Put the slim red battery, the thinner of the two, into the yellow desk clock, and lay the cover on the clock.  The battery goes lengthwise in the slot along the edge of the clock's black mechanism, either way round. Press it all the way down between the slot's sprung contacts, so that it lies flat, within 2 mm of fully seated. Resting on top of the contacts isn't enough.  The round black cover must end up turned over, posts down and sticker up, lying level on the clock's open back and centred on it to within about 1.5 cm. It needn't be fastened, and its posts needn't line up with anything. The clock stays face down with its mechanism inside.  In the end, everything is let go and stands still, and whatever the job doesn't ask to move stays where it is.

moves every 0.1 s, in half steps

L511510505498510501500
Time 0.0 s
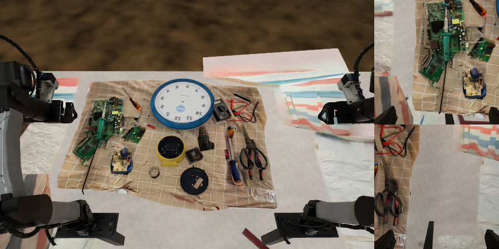C555 R619645358500588547600498503093 L396646359499588547600501501093

L519520512495520503500
L544546528490544505490
L566566543485566508490
L584584553481582509486
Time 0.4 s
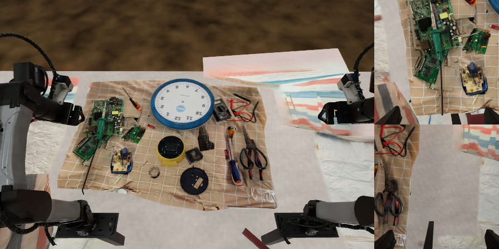C555 R619645358500588547600498503093 L403654362506591540598503480082

L589588558481590509491
L591586557483594509487
L592584555483598507491
L594584554485600508487
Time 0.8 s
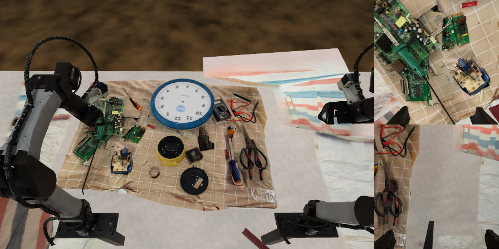C555 R619645358500588547600498503093 L417670372517596522578500438065

L592580553485600508492
L594574556492600512488
L592572555497600516492
L589574550500600519489
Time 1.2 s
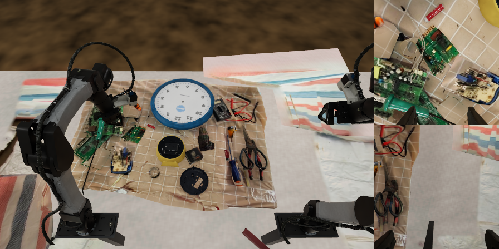C555 R619645358500588547600498503093 L432684382518598507538499408051

L583578550502600521492
L580582554501600523488
L581586558501598525492
L575586554499594525490
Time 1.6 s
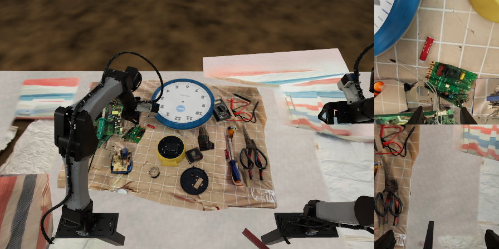C555 R619645358500588547600498503093 L448699392510600502490503401036

L567582548496590526493
L539560529494566521495
L515542511493546517500
L495522494490526514500
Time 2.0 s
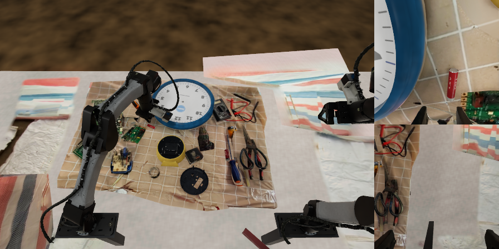C555 R619645358500588547600498503093 L457709400503600503458503409031

L490512493489514509500
L491510489489508507500
L489514480488504507500
L487514475486502506500
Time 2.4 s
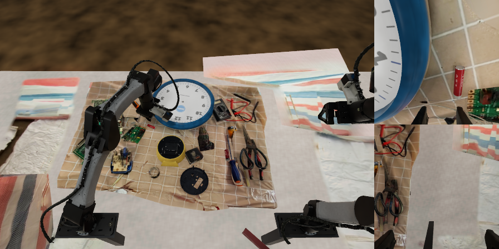C555 R619645358500588547600498503093 L458709402502600504455504411031

L489514476486502506500
L489514476486502506500
L489514476486502506500
L488512478488502507500
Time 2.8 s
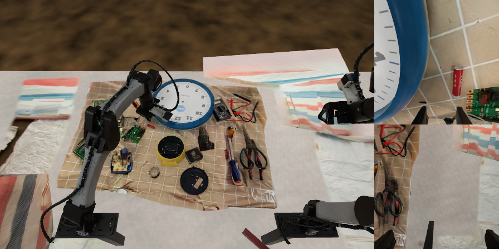C555 R619645358500588547600498503093 L458709402501600503454503411031

L490512478488502507500
L491510481488502505500
L493508483491500503500
L494506486493500504500
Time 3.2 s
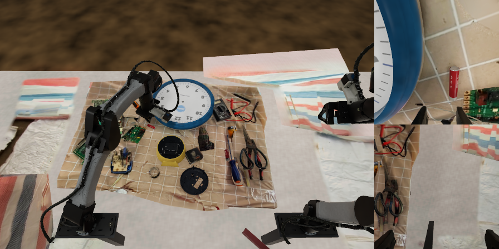C555 R619645358500588547600498503093 L457710401500600501454501411031

L494506486493500504500
L494506486493500504500
L494506486493500504500
L494506486493500504500
L494506486493500504500
L493506488493500502500
L495504490
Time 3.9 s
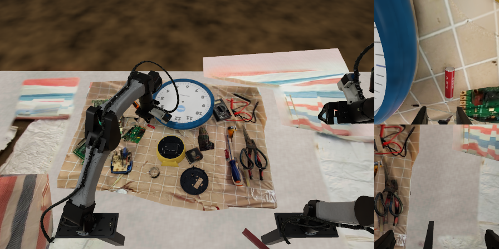C555 R619645358500588547600498503093 L456710400499600499454499411031

L497502495
L499500496
L499502496
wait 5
L500506494
L500510492
L502522486
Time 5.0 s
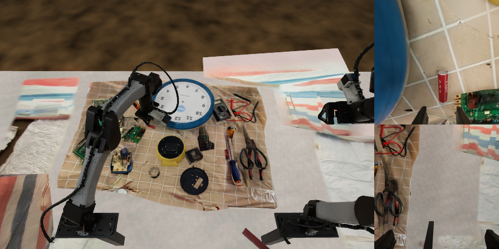C555 R619645358500588547600498503093 L455713398497600496454495411031

L507522490503498497500
L509518499507498496500
L511500512512498493500
L513488519515498492500
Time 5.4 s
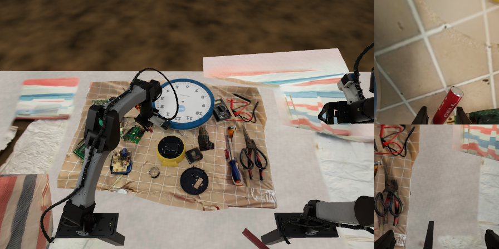C555 R619645358500588547600498503093 L454719394496600492454491412030

L513492519514498494500
L513492519512498493500
L513494519512498493500
L514494517512498493500
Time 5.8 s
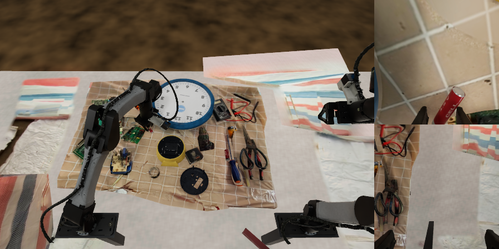C555 R619645358500588547600498503093 L454719395496600493454492411030

L514494517510498495500
L514494517510498495500
L514494517510498495500
L512494516510498495500
L512494516510498495500
L512494516510498495500
L514494517510498495500
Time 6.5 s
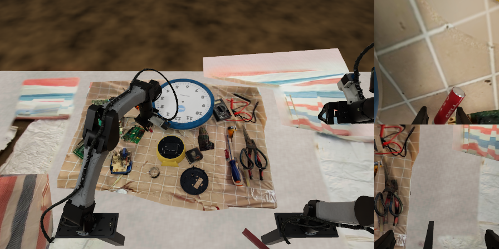C555 R619645358500588547600498503093 L454719395497600494454493411030

L512494516510498495500
L511494512508498494500
L510494509506498495500
L510494509506498495500
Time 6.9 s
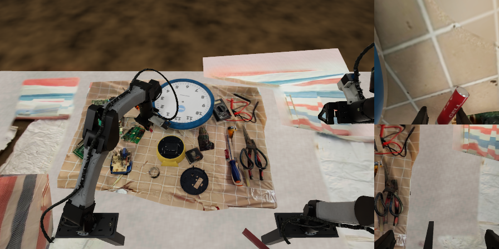C555 R619645358500588547600498503093 L455719396497600495454495411030

L510494509506498495500
L510494509506498495500
L510494507506498495500
L510494509506498495500
L510494507506498495500
L510494507506498495500
L510494507506498495500
L508494507506498495500
L508494507506504495495
L509494505505510497495
L509492499503526497495
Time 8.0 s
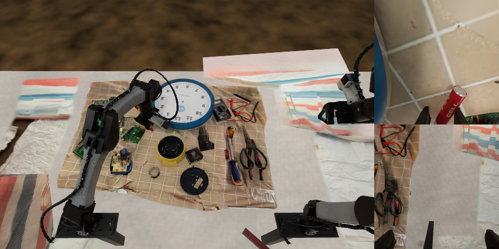C555 R619645358500588547600498503093 L455720396498600497453496412025

L509492492503540497500
L510492488502550499500
L509492484501554498500
L508492481498550499500
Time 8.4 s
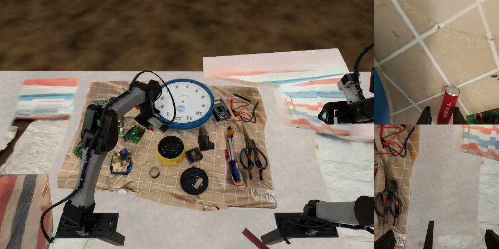C555 R619645358500588547600498503093 L455720396499600499436498423024

L508490481498546499500
L508490481498536499500
L506490481496528499500
L505490483496518499500
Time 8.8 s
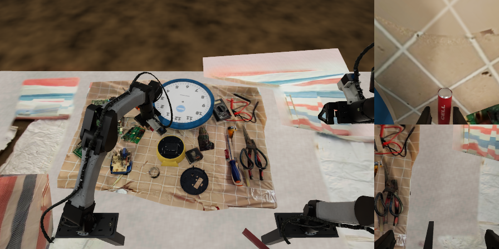C555 R619645358500588547600498503093 L456720396499600500426499433024

L505490485496512499500
L505490485496508499500
L505490485496508499500
L505490485496506501500
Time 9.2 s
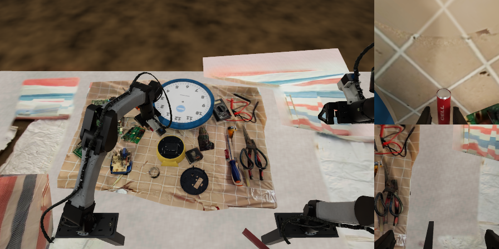C555 R619645358500588547600498503093 L456720395499600500424499435024

L504490487
L502490488
L499490489
L497490491
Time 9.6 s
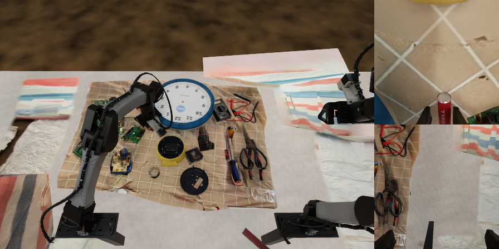C555 R619645358500588547600498503093 L457720395499600499423498436024

L496490493
L498490493
L498490493
L497492495
L497492495
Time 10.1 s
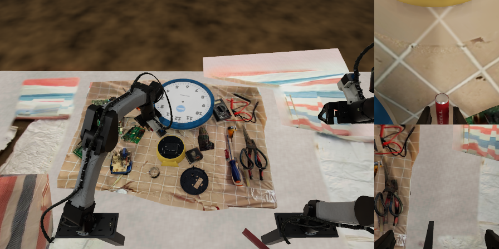C555 R619645358500588547600498503093 L457720394499600498423498437024

L499492498
L499492498
L499490498
L499492498
L499490498
L499492498
L499492498500500500476
L499492498500500500476
L499492498500500500490
